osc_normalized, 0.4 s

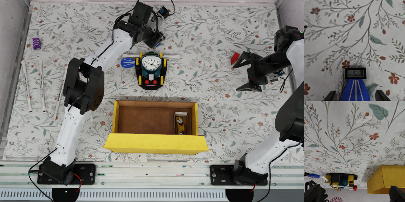R 340 -309 101, 0 52 -86, -100 0 0, 91. L 554 -15 46, 45 -47 -76, -73 -68 -1, 45. Camera -6 11 867, 31 -1 -95, 1 -100 1

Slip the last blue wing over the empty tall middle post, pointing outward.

[0.000, 0.000, 0.000, 0.000, 0.000, 0.000, -1.00, 0.011, -0.010, -0.030, -0.003, -0.003, 0.002, 0.00]
